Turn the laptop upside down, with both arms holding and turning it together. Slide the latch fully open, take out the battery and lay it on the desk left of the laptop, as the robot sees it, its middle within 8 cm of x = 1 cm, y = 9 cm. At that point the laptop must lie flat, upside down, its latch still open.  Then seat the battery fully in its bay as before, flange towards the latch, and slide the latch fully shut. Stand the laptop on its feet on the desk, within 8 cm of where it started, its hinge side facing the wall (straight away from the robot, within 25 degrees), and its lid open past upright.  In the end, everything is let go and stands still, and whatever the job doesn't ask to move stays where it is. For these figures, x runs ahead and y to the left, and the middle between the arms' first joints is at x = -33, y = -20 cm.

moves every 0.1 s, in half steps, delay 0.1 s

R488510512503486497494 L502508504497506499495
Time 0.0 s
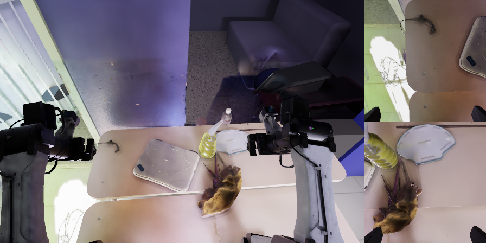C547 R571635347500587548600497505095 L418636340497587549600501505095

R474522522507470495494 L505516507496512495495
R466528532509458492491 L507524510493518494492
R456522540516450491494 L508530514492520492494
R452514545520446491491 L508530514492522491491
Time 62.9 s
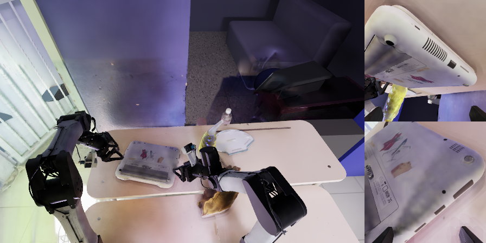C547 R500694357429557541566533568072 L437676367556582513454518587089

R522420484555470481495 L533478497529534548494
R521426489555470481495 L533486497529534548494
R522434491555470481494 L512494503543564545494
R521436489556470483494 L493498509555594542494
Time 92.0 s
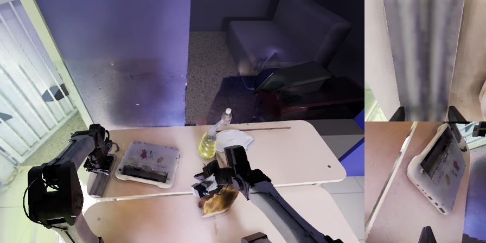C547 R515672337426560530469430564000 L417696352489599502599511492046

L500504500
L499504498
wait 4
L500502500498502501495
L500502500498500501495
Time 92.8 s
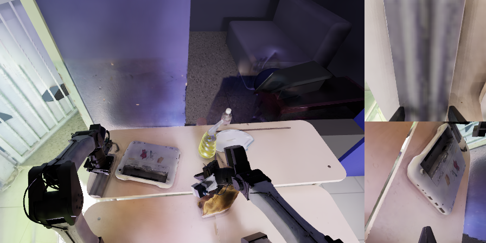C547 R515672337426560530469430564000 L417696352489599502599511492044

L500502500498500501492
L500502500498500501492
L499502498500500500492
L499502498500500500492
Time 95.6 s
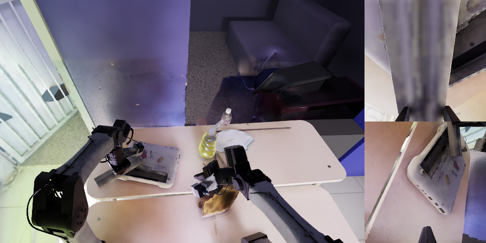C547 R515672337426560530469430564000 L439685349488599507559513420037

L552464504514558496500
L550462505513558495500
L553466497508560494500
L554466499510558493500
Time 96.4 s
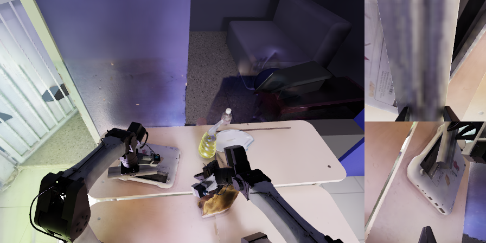C547 R515672337426560530469430564000 L454685348493599512506512401037

L542462506514542492500
L538464508514538492500
L536466508513536490500
L535468507511534491500
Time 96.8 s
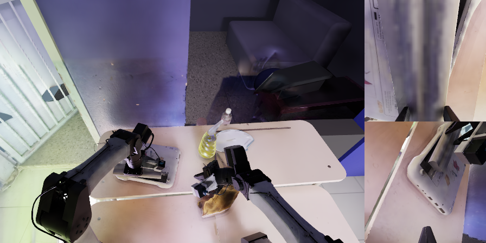C547 R515672337426560530469430564000 L457685348494599513491513401037

L528474505511526491500
L522480506511518491500
L518484506511510491500
L516486506511508489500
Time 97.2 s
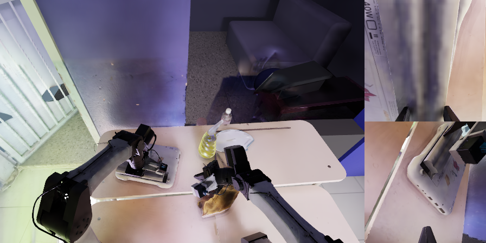C547 R515672337426560530469430564000 L459686348495599514482513402036

L518482506511506489500
L518478506511506489500
L518478506509506490500
L517478504509506490500
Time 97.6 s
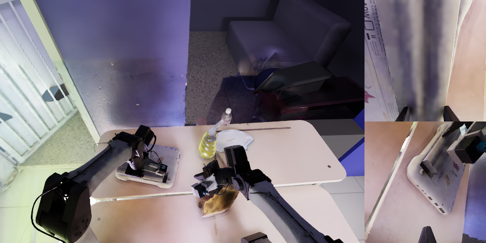C547 R515672337426560530469430564000 L459687348496599515482514403036

L517478504507506491500
L517478504507506491500
L515478504507506491500
L514480503507504491500
L509482505506502493500
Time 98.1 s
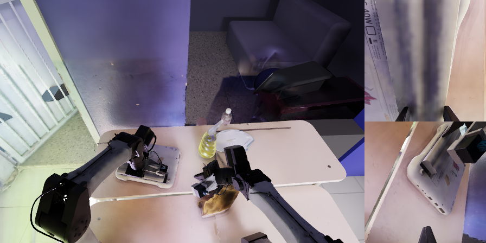C547 R515672337426560530469430564000 L461686348499599517480516403036

L502488504
L496496502
L496498502
L496498502
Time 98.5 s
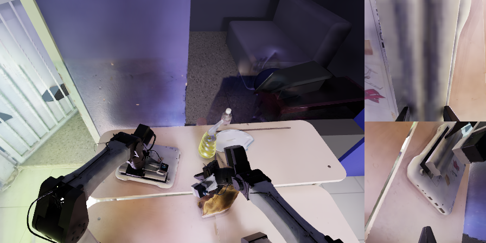C547 R515672337426560530469430564000 L461684348501598518480518404036

L496498502
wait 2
L499504503499500503500
L501510502495498504500
L499512503495498504500
L500516504494498507500
L502524504492498508500
L502524506492498508500
L502518504493498505500
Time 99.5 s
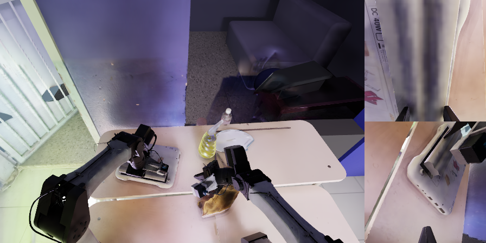C547 R515672337426560530469430564000 L462686348500599516479515403036

L500512504495496504500
L500508504
L497510503
L497512503497496503500
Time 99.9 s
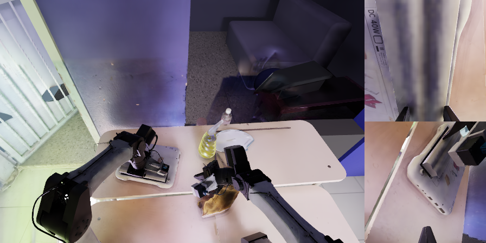C547 R515672337426560530469430564000 L462686349499599515479515403036

L498510501
L498506501
L498504501
hold
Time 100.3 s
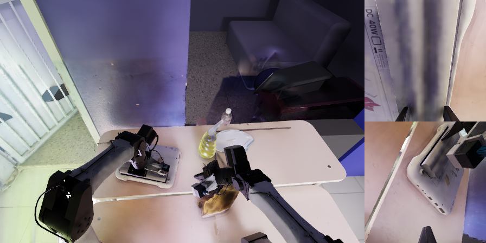C547 R515672337426560530469430564000 L462687349498599514480514403036

L506502498
L512502497
L512502497
L510502498
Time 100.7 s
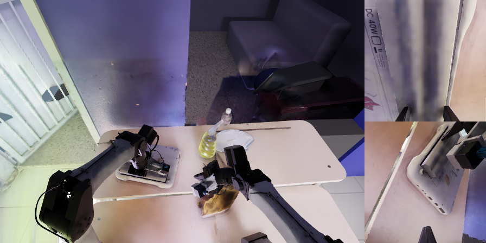C547 R515672337426560530469430564000 L462687349497599514481514403036

L510504498
L510504498
L508506499
L506506498
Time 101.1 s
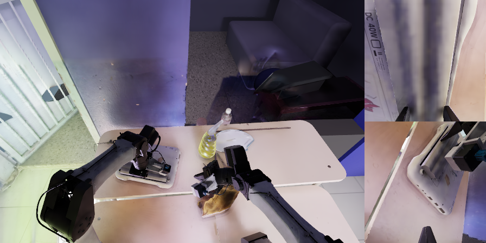C547 R515672337426560530469430564000 L463687349497599514481513403036

L505506496
L504506490
L502504484
L501504482
L502504484
L502502484
L502502484
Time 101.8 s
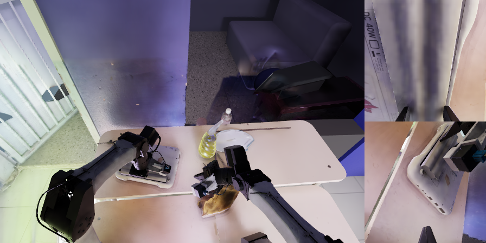C547 R515672337426560530469430564000 L463688348496599514482514403036

L502502484
L502502484
L502500484
L503500486
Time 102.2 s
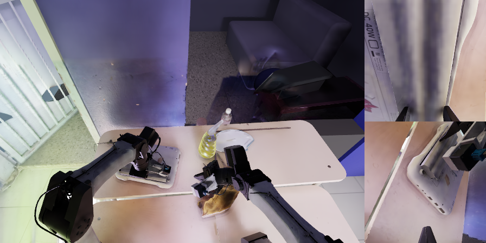C547 R515672337426560530469430564000 L463688348496599516482515403036

L503500488
L504500490
L502500490
L502500490
L502500490
L503500492
L503500492
L503500492
L503500492
L501500493
L502500495
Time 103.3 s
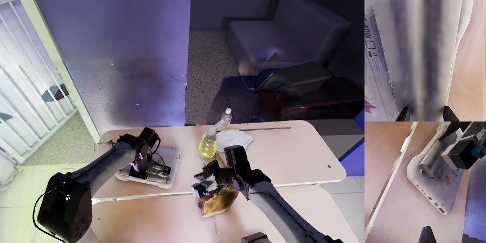C547 R515672337426560530469430564000 L463688347497599515481515403036

L500500496
hold
hold
hold
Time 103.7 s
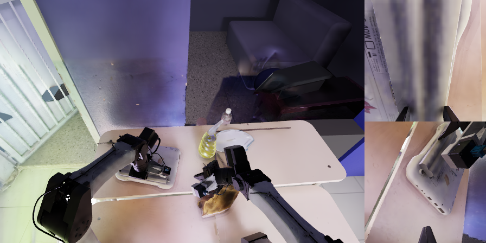C547 R515672337426560530469430564000 L463688347497599515481514403036

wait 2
L501502502496502502500
L504504505493504505500
L502506506491504504500
L503510507491504504500
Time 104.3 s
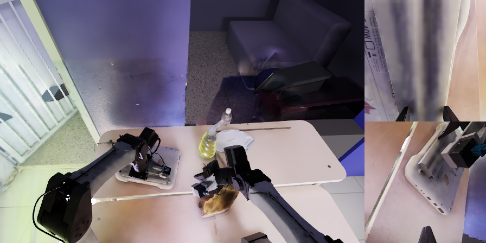C547 R515672337426560530469430564000 L463688346497599512480511403036

L499516509491502504500
L499520507486502504500
L499526509483502505500
L498530510478502505500
